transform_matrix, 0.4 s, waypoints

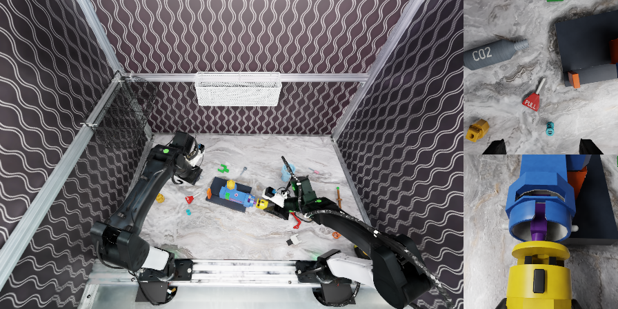R 232 -101 108, 23 72 -66, 95 -30 1, 38. L 307 215 227, 33 -8 -94, -44 -89 -8, 54. Camera -104 45 890, 62 1 -79, 1 -100 0
right matrix: 0.191 0.953 0.234 0.232 0.627 -0.302 0.718 -0.101 0.755 0.009 -0.655 0.108; gripper: 0.038
left matrix: 0.835 -0.442 0.329 0.307 -0.442 -0.894 -0.077 0.215 0.328 -0.081 -0.941 0.227; gripper: 0.054

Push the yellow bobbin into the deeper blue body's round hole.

right matrix: 0.193 0.953 0.232 0.236 0.627 -0.302 0.718 -0.095 0.754 0.007 -0.656 0.108; gripper: 0.000
left matrix: 0.830 -0.450 0.329 0.309 -0.449 -0.890 -0.084 0.215 0.330 -0.078 -0.941 0.227
